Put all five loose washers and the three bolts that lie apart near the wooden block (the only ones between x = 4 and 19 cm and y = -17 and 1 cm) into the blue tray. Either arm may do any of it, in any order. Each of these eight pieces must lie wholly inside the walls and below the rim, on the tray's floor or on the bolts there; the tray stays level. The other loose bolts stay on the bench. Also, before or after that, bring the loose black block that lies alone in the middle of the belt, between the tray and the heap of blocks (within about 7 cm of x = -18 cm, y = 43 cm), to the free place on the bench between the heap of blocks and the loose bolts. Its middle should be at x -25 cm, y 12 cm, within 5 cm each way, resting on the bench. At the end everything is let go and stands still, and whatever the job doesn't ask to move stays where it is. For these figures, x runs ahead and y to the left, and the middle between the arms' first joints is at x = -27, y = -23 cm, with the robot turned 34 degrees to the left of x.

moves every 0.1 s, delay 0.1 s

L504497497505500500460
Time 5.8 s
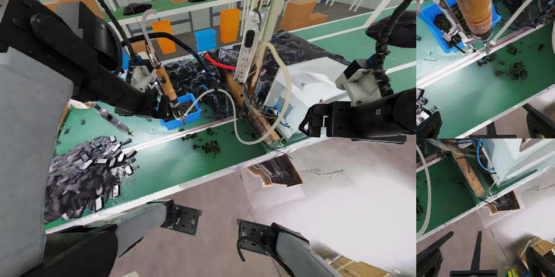C558 R567566290509589545598499482093 L456567313508589544599499485093

L509493494510501500460
L519509495509502500460
L528522499508503500474
L536543502504503499483
L540554504501501499500
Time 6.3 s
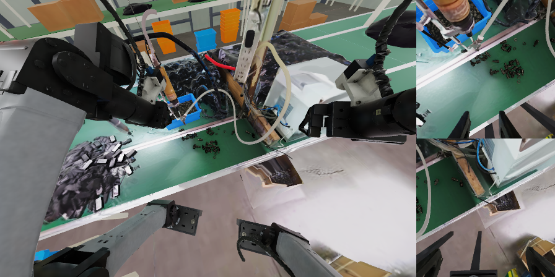C558 R567566290509589545598499482093 L465576307511589545597499478029

L542555503502500498500
L544552503503500498500
L544556503502499498500
L545561503500499499500
L543559502500498499500
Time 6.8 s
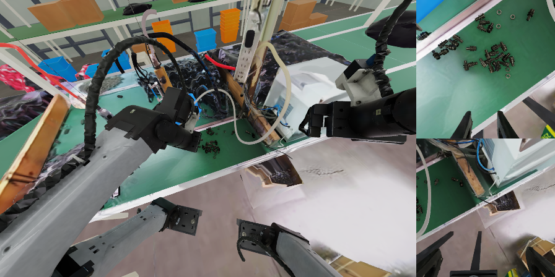C558 R567566290509589545598499482093 L483604302513593535595499469029

L540554501500498499500
L531542503502497499500
L523536506503497499500
L512527508502497499500
L505521507502497500500
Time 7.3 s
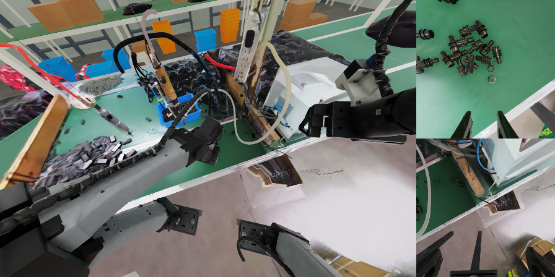C558 R567566290509589545598499482093 L494625298510595529595499468029

L503510507502497500500
L502504506503498500500
L501501504
L501500503
hold
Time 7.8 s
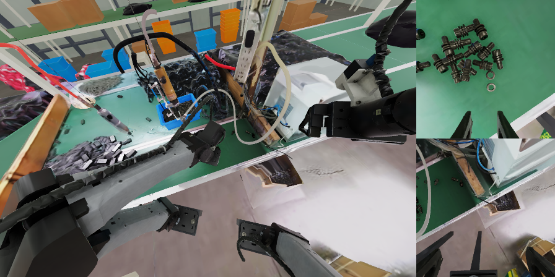C558 R567566290509589545598499482093 L494628300511595530595499469029

hold
hold
hold
hold
hold
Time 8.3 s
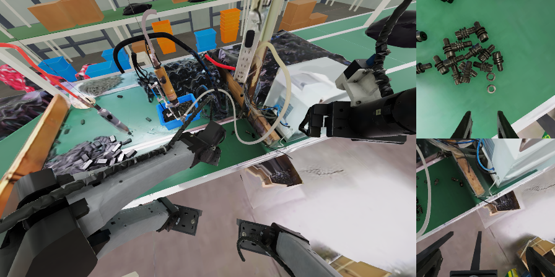C558 R567566290509589545598499482093 L494627300510594532595500470029

hold
L510499509503500497500
L521496520507500494500
L522505520506500494500
L519511517505500495500
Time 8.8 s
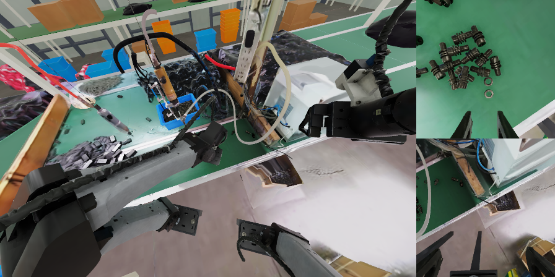C558 R567566290509589545598499482093 L497629302512594533595499470029

L513514513504500496500
L508517509503500498500
L500518500499500501500
L495517494496500503500
L495510494496500503500
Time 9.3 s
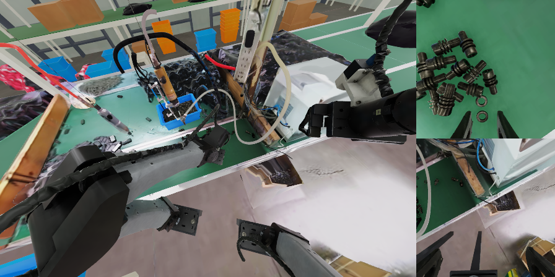C558 R567566290509589545598499482093 L499637304511594533595499470029

L497505497
L499501498
L499501498
L499501498
L499501498
L499501499
L499501498
L499501499
L499501499
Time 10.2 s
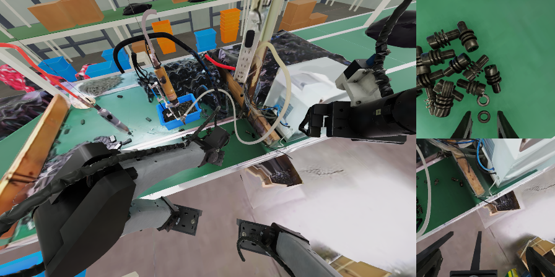C558 R567566290509589545598499482093 L499638303510594532595500470029

L499501499
L499501499
L499501499
L499503498
L499504499
L499504498
L499504498
L499504498
L499504499
L499504499
L499504498
L500504498
L500504498
L499504498
L499504499
L499504499
L499504498
L500504498
L499504498500500500471
L499504498500500500471
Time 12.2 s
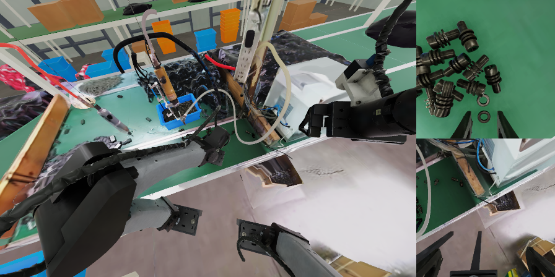C558 R567566290509589545598499482093 L499638303510594532595500470012

L498504498499500500488
L499504498499500500489
L499504498499500500489
L499504497
L499504497
L499504497
L499504497
L499504497
L499504497
L499504497
L499504497
L499504497
L499504497
L499504497
L499504497
L499504497
L503486501505500496490
L506469506510500491490
L506465507511500490490
L509463510512500490490
L500463506509500493490
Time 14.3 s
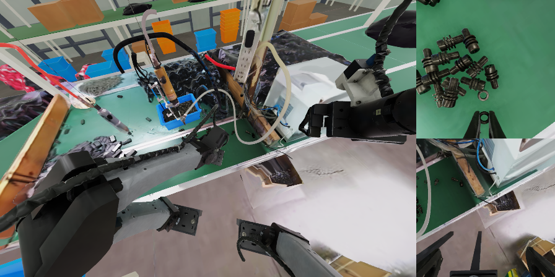C558 R567566290509589545598499482093 L499632304515591538595497470012

L489462501507500495490
L464458505511500496490
L444457512514500497490
L424469518516502499490
L418479520516505501490
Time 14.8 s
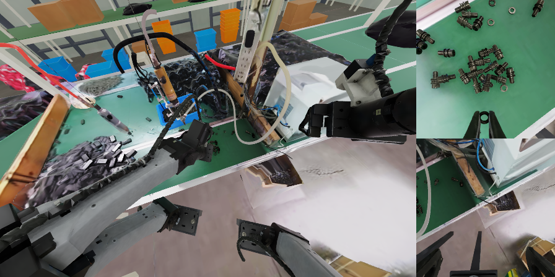C558 R567566290509589545598499482093 L481620307514586549597497477012

L418487521516508500490
L425486525517512498490
L435478532521515496490
L442472537523517496490
L452462550524518498490
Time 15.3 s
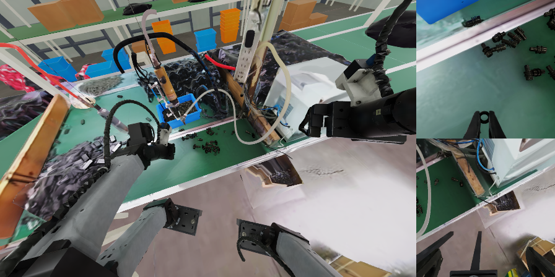C558 R567566290509589545598499482093 L445624311515584553598492485012

L456453562525517500490
L470452575520517504490
L481455581514517505490
L495460584508522506490
L508465583504528506490
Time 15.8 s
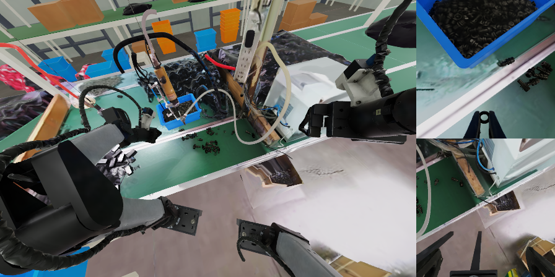C558 R567566290509589545598499482093 L430615337524577559595494469012

L516475572500532505490
L518484559498534504490
L518497544497533503490
L519506534496532503490
L520515523497527502490
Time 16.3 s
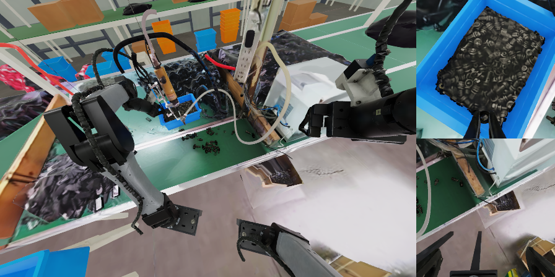C558 R567566290509589545598499482093 L432615366538582543578498437012

L521520517498523501490
L518517509500517501490
L513512510504512500490
L509503508505508500490
L507497508506505500490
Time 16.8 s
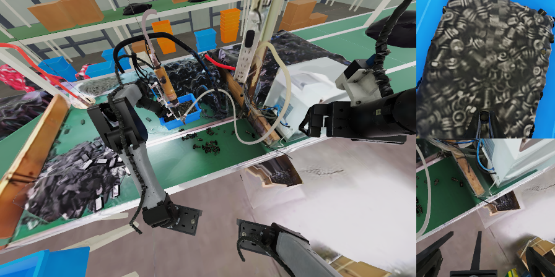C558 R567566290509589545598499482093 L437628369544585530564493424012

L506493508506504499490
L506492508506503499490
L505492507505503499490
L505492507505503499490
L505492506505503499490
L505492506505502499490
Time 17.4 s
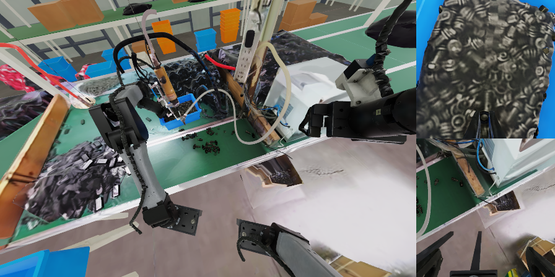C558 R567566290509589545598499482093 L437628369543585530563495423012

L505492506505502499490
L504492505504502499490
L503493503503501499490
L501494501
L500494501
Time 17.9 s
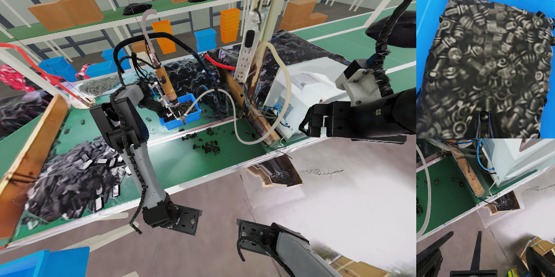C558 R567566290509589545598499482093 L439627371545583532562497421012

L500495500
L499495500
L499495500
L499495500
L499495500
L499495500
L499495500
L499496500
L499498499
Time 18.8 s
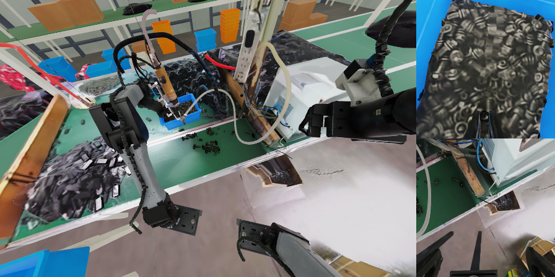C558 R567566290509589545598499482093 L439626371545583533562498421012

hold
hold
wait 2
L500499500500500500518
L500496500500500500518
L498475499503500501515
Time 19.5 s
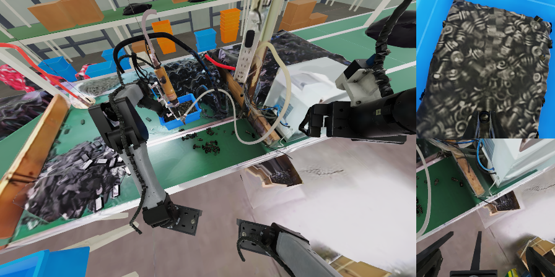C558 R567566290509589545598499482093 L439626371545583533562498421028

L496455498506499502500
L492442495508495502500
L488438493510492501500
L483449483511484499500
L480466474510478496500
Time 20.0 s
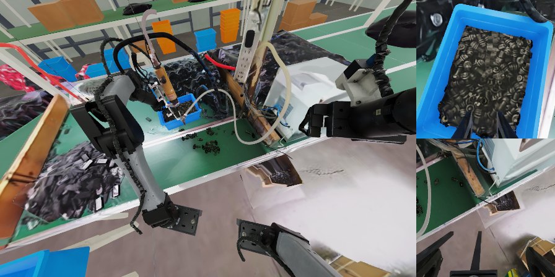C558 R567566290509589545598499482093 L437606365541580544568506427028

L480484464509471494500
L479489464512468494500
L481497456512464493500
L480501452512462493500
L486506449510460494500
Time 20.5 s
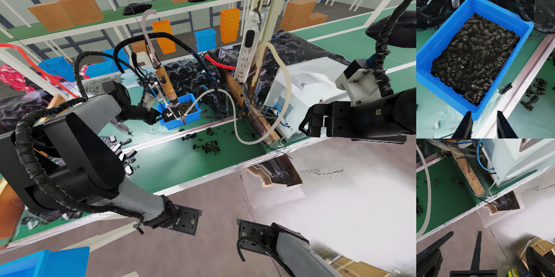C558 R567566290509589545598499482093 L435606338528573562591501458028

L492509449508460494500
L504509458506462496500
L511509466504463498500
L518506481503467500500
L519505490502468500500
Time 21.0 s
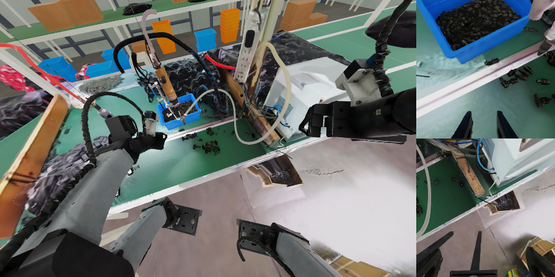C558 R567566290509589545598499482093 L444611319509571570600497490028

L516508498500469501500
L516511502498468501500
L519511506497467501500
L523509509497466502500
L527506513496464502500
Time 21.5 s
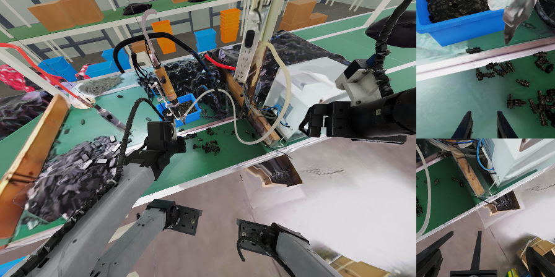C558 R567566290509589545598499482093 L463618316492577563599498515028

L531498519498463502500
L535498523497462500500
L537503523495461499500
L539509524492460498500
L542514524489461497500
